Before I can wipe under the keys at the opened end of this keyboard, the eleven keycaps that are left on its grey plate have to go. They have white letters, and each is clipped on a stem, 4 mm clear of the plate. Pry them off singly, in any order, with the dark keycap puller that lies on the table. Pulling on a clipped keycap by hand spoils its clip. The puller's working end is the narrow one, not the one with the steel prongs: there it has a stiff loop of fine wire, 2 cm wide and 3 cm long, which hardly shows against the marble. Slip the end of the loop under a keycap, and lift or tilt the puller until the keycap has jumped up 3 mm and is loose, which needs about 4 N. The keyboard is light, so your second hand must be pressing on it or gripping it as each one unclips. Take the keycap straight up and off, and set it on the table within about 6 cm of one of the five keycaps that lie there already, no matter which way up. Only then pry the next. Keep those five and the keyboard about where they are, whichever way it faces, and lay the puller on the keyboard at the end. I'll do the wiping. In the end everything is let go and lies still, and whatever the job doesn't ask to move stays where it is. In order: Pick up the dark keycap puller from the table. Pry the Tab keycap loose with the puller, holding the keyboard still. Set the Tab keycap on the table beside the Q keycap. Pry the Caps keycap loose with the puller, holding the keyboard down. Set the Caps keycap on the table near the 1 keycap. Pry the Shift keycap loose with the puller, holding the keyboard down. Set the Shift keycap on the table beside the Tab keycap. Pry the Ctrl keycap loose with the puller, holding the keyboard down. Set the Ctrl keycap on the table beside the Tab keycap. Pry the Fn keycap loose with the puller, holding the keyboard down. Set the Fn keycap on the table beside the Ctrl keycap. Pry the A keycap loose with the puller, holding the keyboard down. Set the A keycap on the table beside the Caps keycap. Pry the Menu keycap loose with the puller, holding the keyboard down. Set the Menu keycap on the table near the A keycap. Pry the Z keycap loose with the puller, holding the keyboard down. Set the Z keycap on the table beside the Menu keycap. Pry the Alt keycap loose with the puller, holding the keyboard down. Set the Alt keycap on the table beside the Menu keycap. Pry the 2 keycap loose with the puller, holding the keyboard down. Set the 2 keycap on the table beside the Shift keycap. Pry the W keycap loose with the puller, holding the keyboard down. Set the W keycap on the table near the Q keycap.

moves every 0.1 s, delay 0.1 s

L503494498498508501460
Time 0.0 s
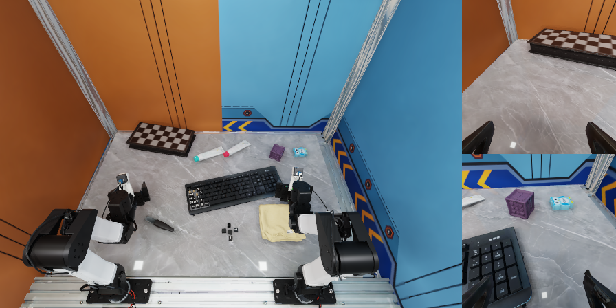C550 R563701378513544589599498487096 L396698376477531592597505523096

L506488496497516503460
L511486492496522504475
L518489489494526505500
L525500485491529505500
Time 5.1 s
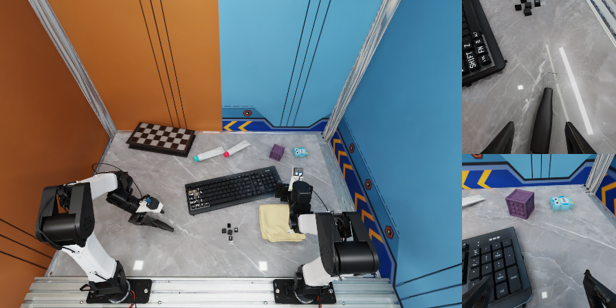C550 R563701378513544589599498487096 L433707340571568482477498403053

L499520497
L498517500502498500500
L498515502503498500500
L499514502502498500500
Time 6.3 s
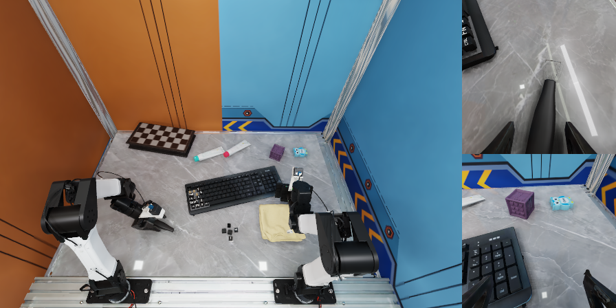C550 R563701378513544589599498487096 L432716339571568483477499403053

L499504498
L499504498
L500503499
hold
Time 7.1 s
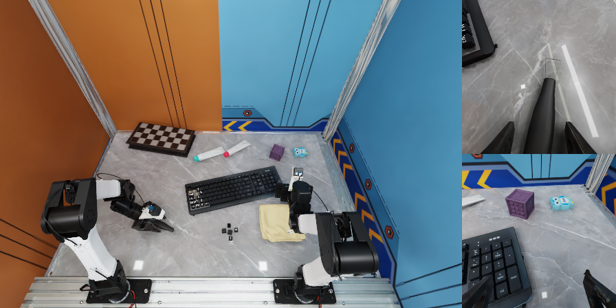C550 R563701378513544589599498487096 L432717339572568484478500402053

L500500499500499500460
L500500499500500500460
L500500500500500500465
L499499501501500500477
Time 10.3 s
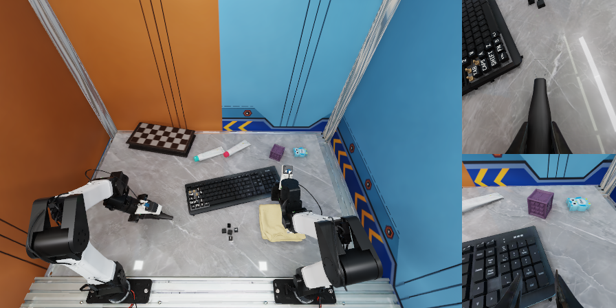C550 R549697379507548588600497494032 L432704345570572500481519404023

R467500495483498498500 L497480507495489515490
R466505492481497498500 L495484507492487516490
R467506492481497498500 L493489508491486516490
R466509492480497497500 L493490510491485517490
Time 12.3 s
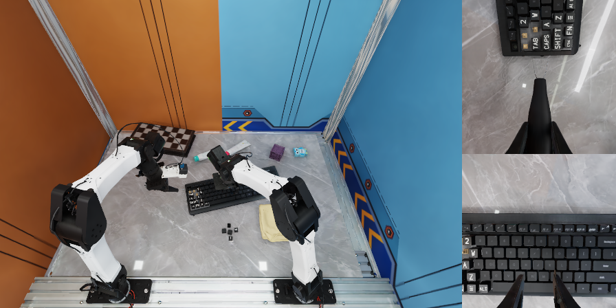C550 R492702376491593536597500525032 L437690365517598502523498403023

R489509497 L500518510502498505490
R490508497 L500519509502498505490
R491508497 L500519508501498505490
R491508498 L500520507501498504490
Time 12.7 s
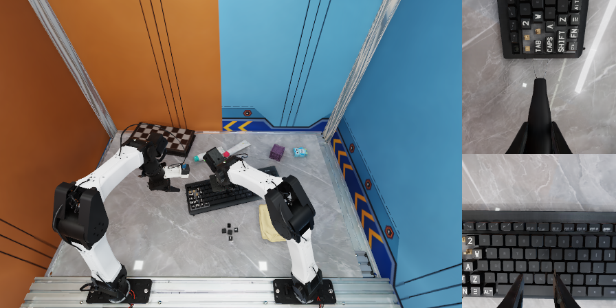C550 R489704375491593535597500526032 L438693366517599502523498403023

R492507499 L499518507501498504490
R494505500 L498516507502498504490
R497503499 L498514507502498504490
R498502500 L498513506502499504490
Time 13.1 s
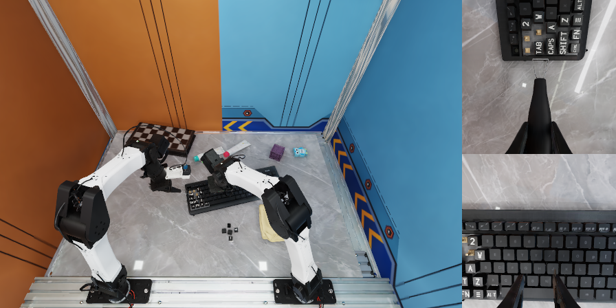C550 R487705375491594534597500526032 L439694367517599502524498403023

R498502500 L498512505501499504490
R499502499 L498512505501499504490
R501503498 L497511505501499504490
R503502498 L497510504501499504490
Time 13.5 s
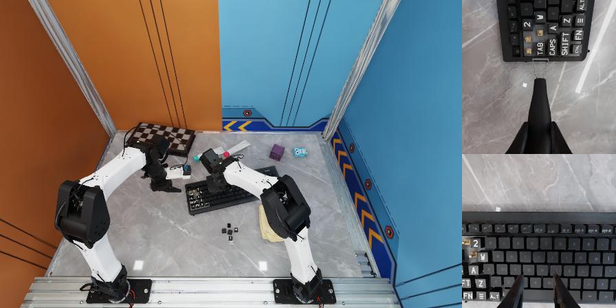C550 R486705375491594534597500526032 L439696367516599503524499403023

R502501500 L497506503501499503490
L499502502
hold
hold
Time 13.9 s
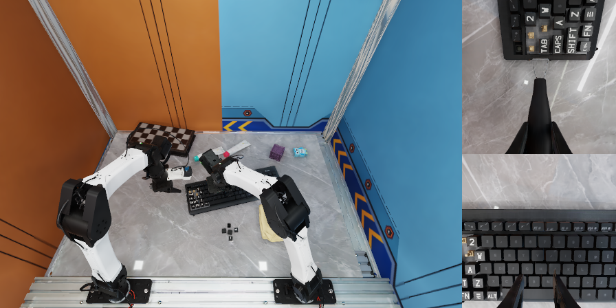C550 R487706375492594533597499525032 L438697368513599504525501403023

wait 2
R500505500 L501502498
R500511500 L502503497498501500490
R500517500 L502505498
R500521500 L502505499
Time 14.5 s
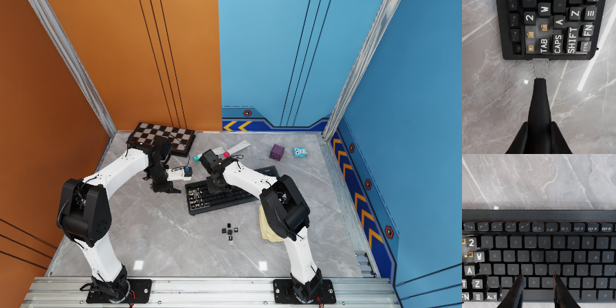C550 R487706375492594534597499525032 L438698368513599503524500403023

R502522498 L501505500498500500490
R502521499 L501505500
R501518499 L501505500
R501516500 L502505501498500500490
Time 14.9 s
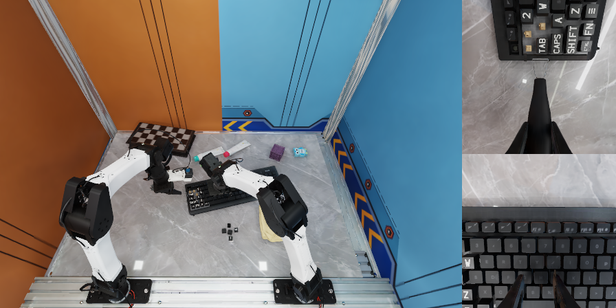C550 R487711375493594533597499525032 L438700368512599501524498403023

R501513499 L501505501
R502510499 L501506501
R502508498 L502504502
R502508498 L502503502500501500490
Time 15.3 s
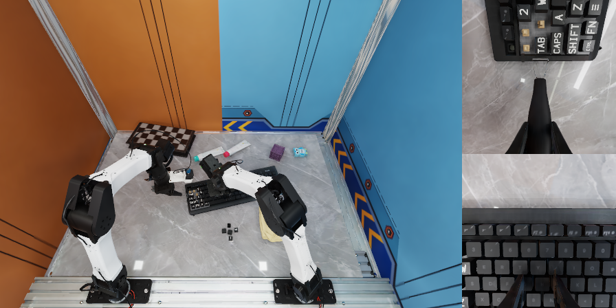C550 R486712375492594534597499525032 L439702368512599500525497403023

R503509497 L503503502
R503508497 L503504501
R503508497 L503502502
R504508496 L504503502
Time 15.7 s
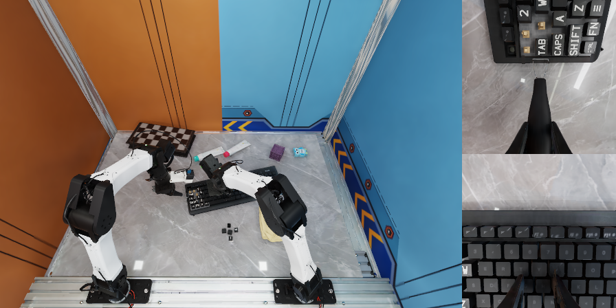C550 R486712376491593535597500525032 L439703368511599499524497403023

R504508496 L505503502
R504508496 L505503503500502499490
R504508496498500498500 L505503503
R504508496498500498500 L504503503
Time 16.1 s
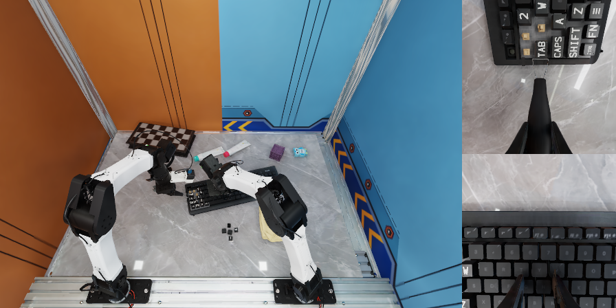C550 R486713376491593536597500525032 L439703368512599500524497403023

R504508496498500498500 L504503503
R504508496498500498500 L504503502
R504508496498500498500 L504503503
R504508496498500498500 L504503503
R504508496498500498500 L504502502
R504508496498500498500
R504508496498500498500
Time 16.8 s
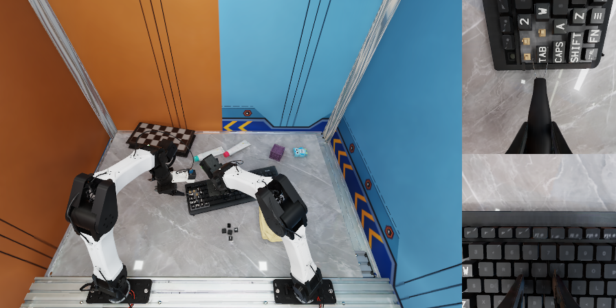C550 R486713376491593536597500525032 L441704369512599499523497403023

R504508495498500498500
R504508496498500498500
R504508496497500498500
R504508495497500498500
R504508496497500498500
R504508496497500498500
R502508498497500498500 L501499497506500502490
R500508500497500498500 L502499494512500503490
R501508500497500498500 L502500491518500505490
R500508500497500498500 L502499490521499506490
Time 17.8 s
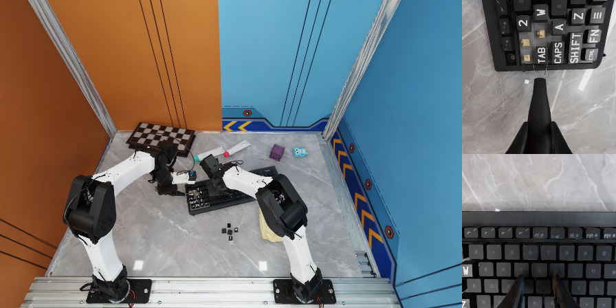C550 R486713376491593536597500525032 L441704367510599508521505402023

R501508499497500498500 L502500491523498506490
R502508498497500498500 L502500491523498506490
R502508498497500498500 L494499491516498503490
R502508498497500498500 L486498493508498501490
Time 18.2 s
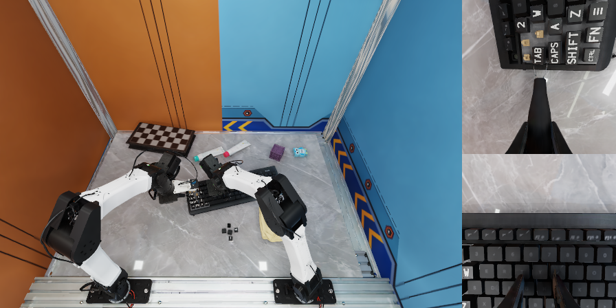C550 R486713376491593536597500525032 L442703365504595530519529406023

R502507498497500498500 L484495494503498500490
R502507498498500498500 L485492493
R502507498498500498500 L490482495
R502508498 L493474496
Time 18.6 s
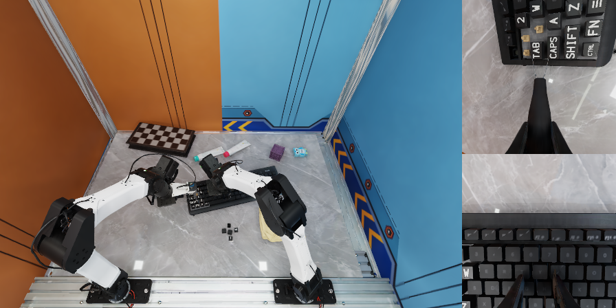C550 R486713376491593536597500525032 L440703363504595530519529406023

R500492500501500501500 L489470501500498499490
R499477502503500503500 L484467507499498497490
R497463504506500505500 L478468509498498497490
R497460504507500506500 L483476505498499497490
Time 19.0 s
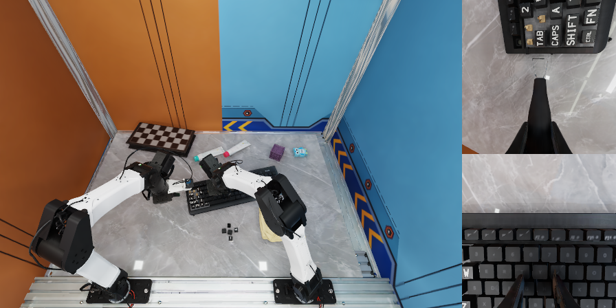C550 R486713376491593536597500525032 L435696365503596527522526406023

R485456501506500505500 L478484506494500496490
R474452500505500504500 L471490509491501495490
R469453499504500503500 L469492511491500495490
R461463498503500502500 L469494512491501495490
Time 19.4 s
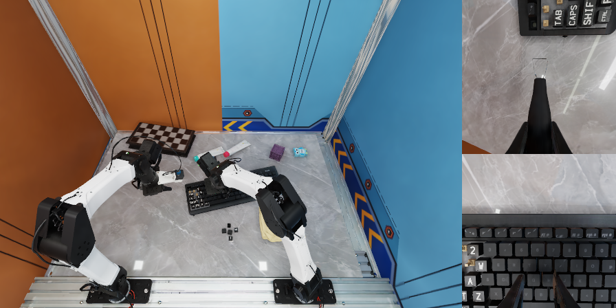C550 R480704376489592538597501526032 L426692369505598521525519405023

R463481492 L470495510489503495490
R469493491498502497500 L474496510490503494490
R470496489498502497500 L474497508491502495490
R471493492 L481497503492503495490
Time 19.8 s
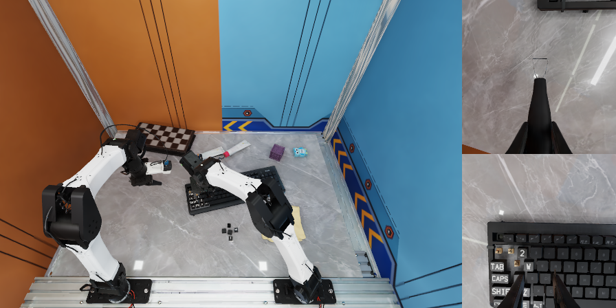C550 R468705374491593535596499527032 L416692374509599510526508404023

R474490495501503500500 L485496502494503496490
R479489496501502500500 L488496501495502496490
R484491498 L493496498497501497490
R489492499501502500500 L498496497498501497490
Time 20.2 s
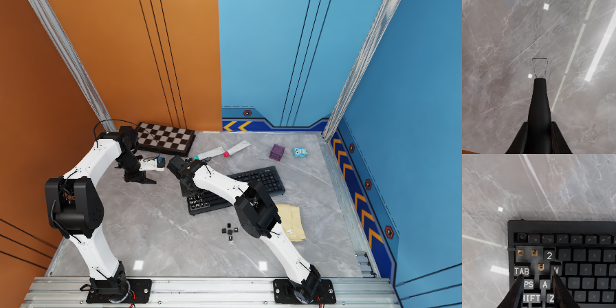C550 R460708372493594534596498526032 L411693376511599504524501403023

R492493500 L500496497
R492491500 L501496499
R492490500 L500496500
R490489501503501502500 L500496500
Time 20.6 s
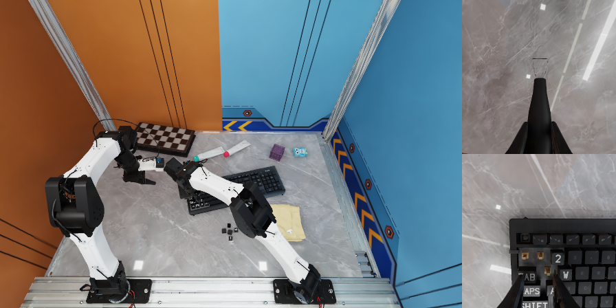C550 R459711371495594533597496525032 L412693375512599503523500403023

R489490501502500502500 L499496500
R489492501 L499497500
R493492499 L500498500
R495491499
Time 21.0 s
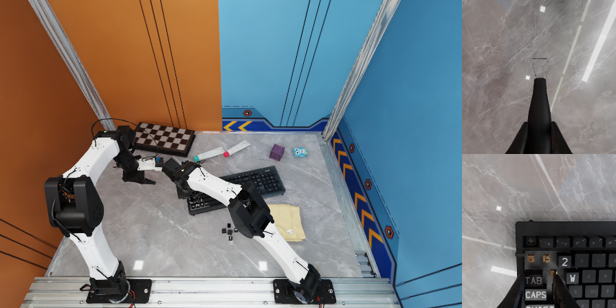C550 R457712371495594533597496525032 L411692375513599503523500403023

R495487500
R495486500502500502500
R495486500502500502500
R495486500502500502500
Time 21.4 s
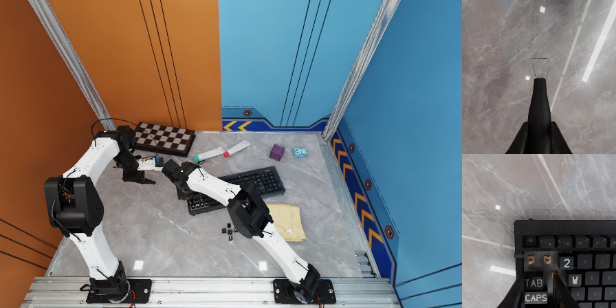C550 R457712371496594533597496525032 L411692375513599503523500403023

R495486501502500502500
R497489502
R499492502
R500495501
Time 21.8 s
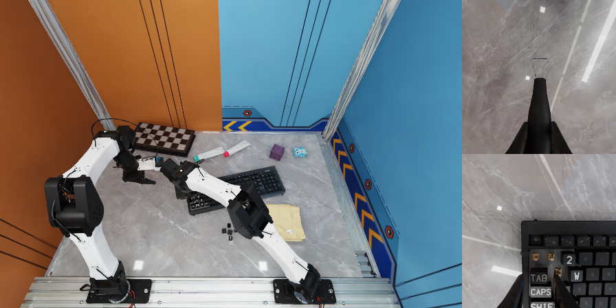C550 R456710371495594533597497525032 L411692375513599503523500403023

R501495501
R500495501
R500496501
R500496501
R500495501
R500496501
R499496501
R500496501
R500496501
R500496501
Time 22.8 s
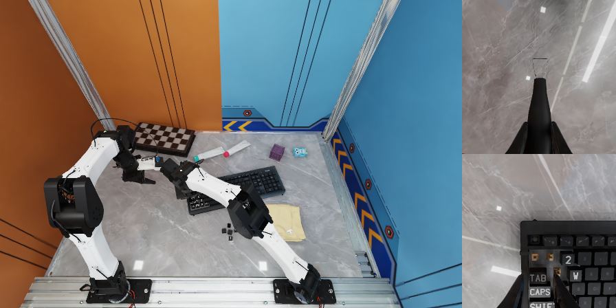C550 R456710371495594534597496525032 L411692375513599503523500403023

R500496501
R499499501
R499503501
R499505501
R499507501
R500508500
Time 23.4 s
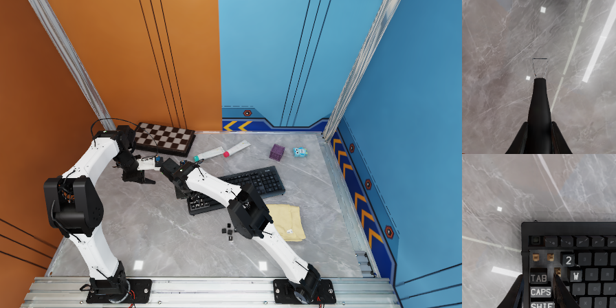C550 R456710371494594534597497525032 L411692375513599503523500403023

R500508500
R501507500
R500505500
R501505500
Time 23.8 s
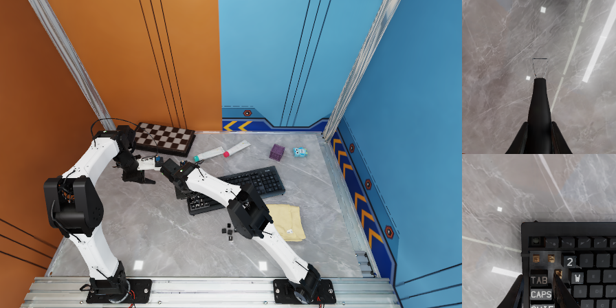C550 R456711371494594534597497525032 L411692375513599503523500403023

R501505500
R501504500
hold
hold
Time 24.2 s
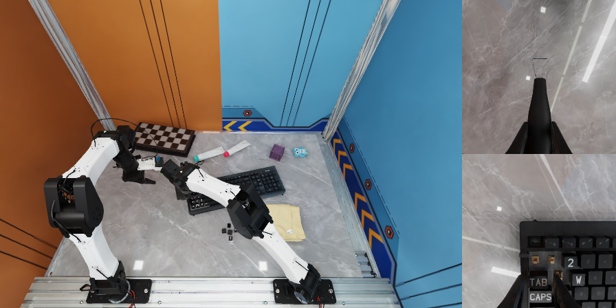C550 R456712371494594534597497525032 L411692375513599503523500403023

hold
hold
hold
R500497500500500499495
R500494500500500500495
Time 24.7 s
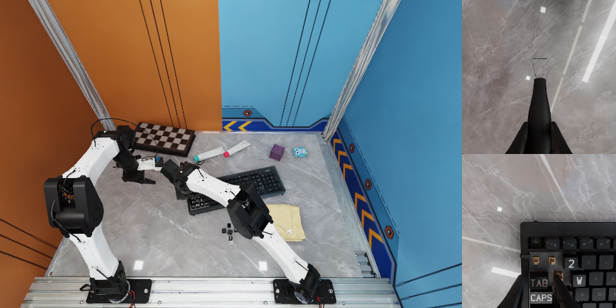C550 R456712371494594534597497525030 L411692375513599503523500403023

R500494500500500500494
R500493500500500500494
R500490500500500501494
R500487500501500501494
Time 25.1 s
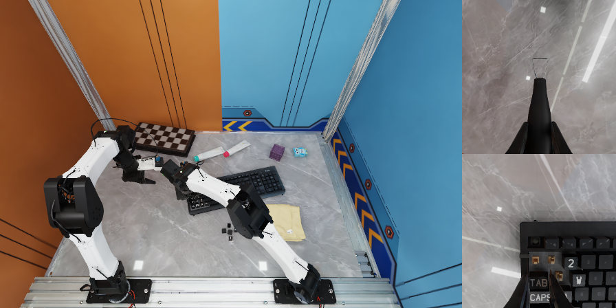C550 R456712371495594534597497525022 L411692375513599503523500403023

R499482500501500502494
R499478500502500502494
R500475501502500503495
R500472501502500503495
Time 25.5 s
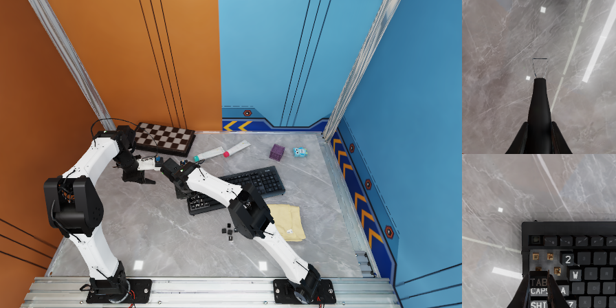C550 R456708371493593535597498525020 L411692375513599503523500403023

R500478501502500502507
R499486500
R499492500
R500495500
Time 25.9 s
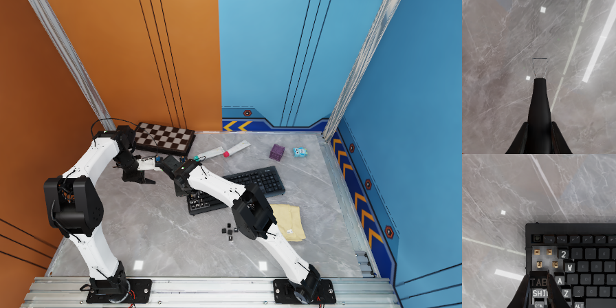C550 R456704371491593537597499525020 L411692375513599503523500403023

R500495501
R499495501
R499495501
R499497501
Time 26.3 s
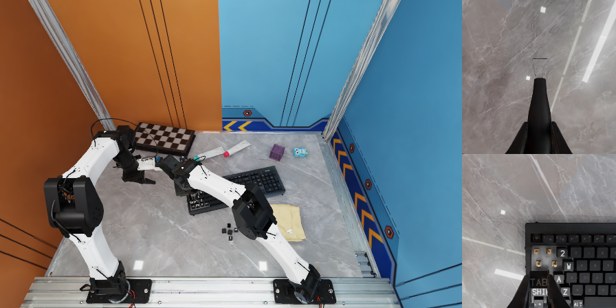C550 R456702372491592537597500525020 L411692375513599503523500403023

hold
R501502499
R500502500
R500502500
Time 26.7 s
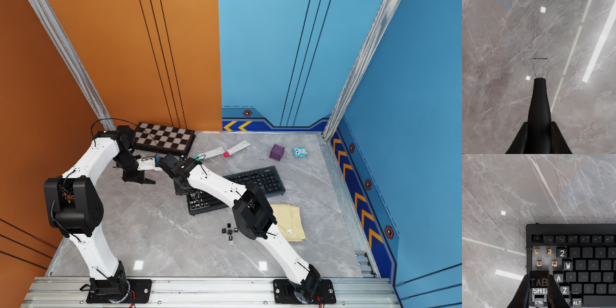C550 R456702371491592537597499525020 L411692375513599503523500403023

hold
R500502500
R500502500
R500502500
R500502500
R500502500
R513500493
R526497487
R532494484
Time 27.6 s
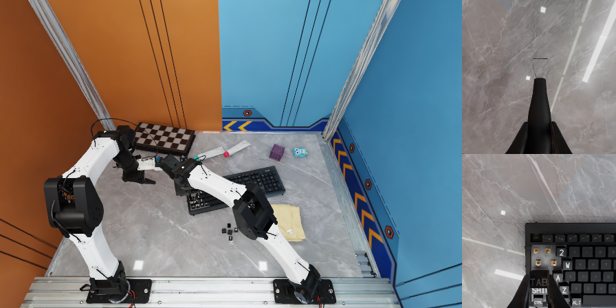C550 R460705368494594535597497525020 L411692375513599503523500403023

R530485486502500503500
R529485489503499505500
R535491487502499503500
R525496492
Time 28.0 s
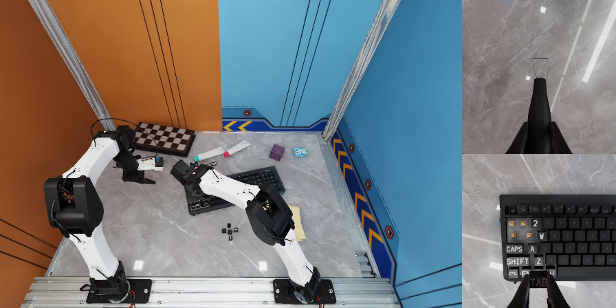C550 R472701362494593535597497524020 L411692375513599503523500403023

R523499492
R526501489501499502500
R536504483
R526500489
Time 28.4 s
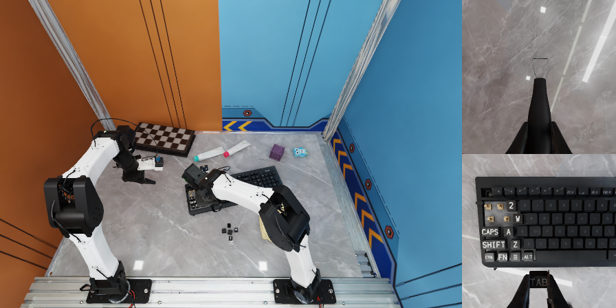C550 R482702357495594535597496524020 L411692375513599503523500403023

R524499490501499503500
R526503488501498503500
R536508482
R526505487
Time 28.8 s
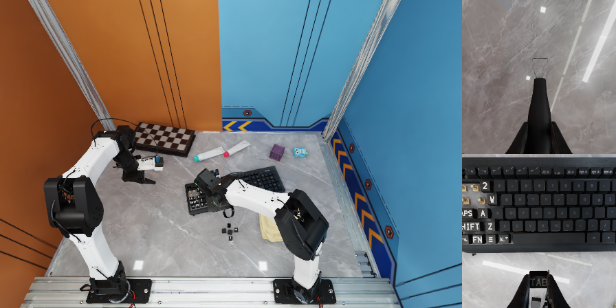C550 R492703352495593536597496524020 L411692375513599503523500403023

R523506489500498502500
R523509488500498503500
R530514483
R526512486
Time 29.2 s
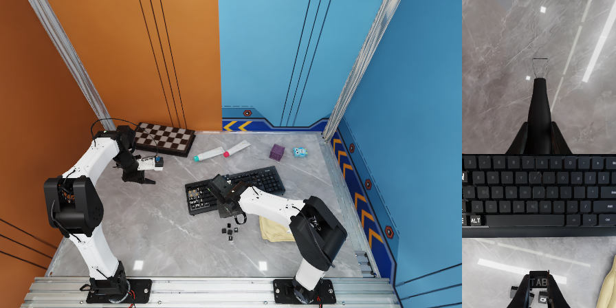C550 R502705348496593536597496523020 L411692375513599503523500403023

R516512491500498502500
R509514494500497502500
R508516494500497502500
R508515494499498502500
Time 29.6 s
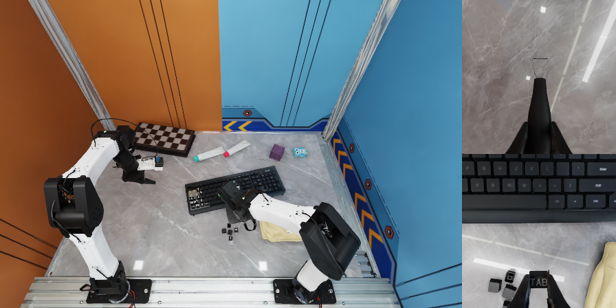C550 R507709345496593536597495524020 L411692375513599503523500403023

R506511496500498503500
R504509497500498503500
R502506497500498503500
R500507498
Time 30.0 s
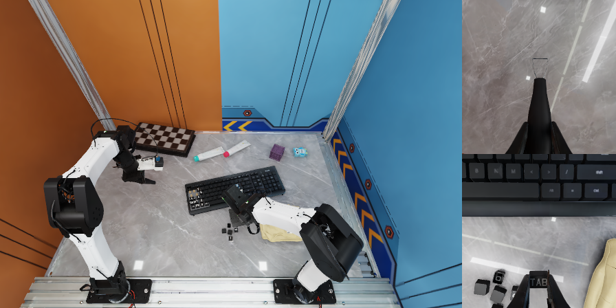C550 R509711345495593536597496524020 L411692375513599503523500403023

R499509498
R499512498
R500512497
R501510497
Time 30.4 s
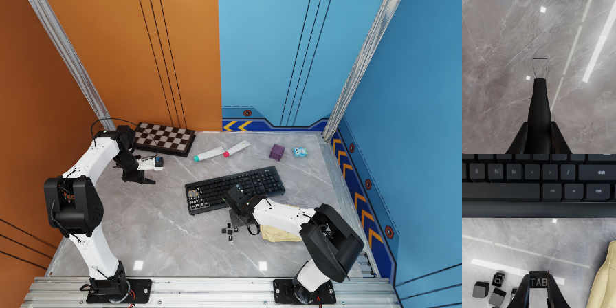C550 R509712345494592538597497525020 L411692375513599503523500403023

R501510496
R501510496497499500500
R502510495497499500500
R502509495497499500500
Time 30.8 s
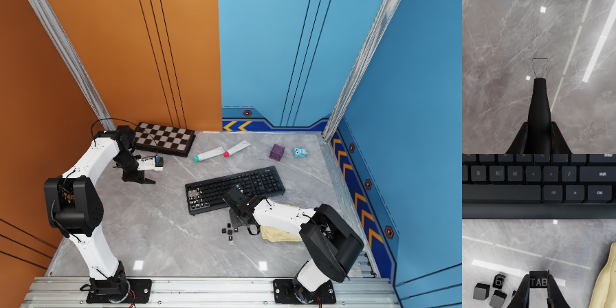C550 R509712345493592538597497525020 L411692375513599503523500403023

R502509496497499499500
R501506497
R500503499
hold
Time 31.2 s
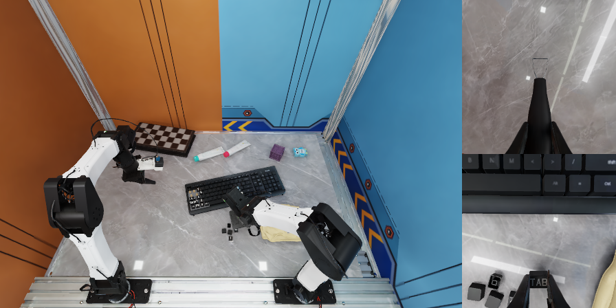C550 R509715344493593536597497525020 L411692375513599503523500403023

hold
hold
hold
R500498501501500501517
R500497501501500501517
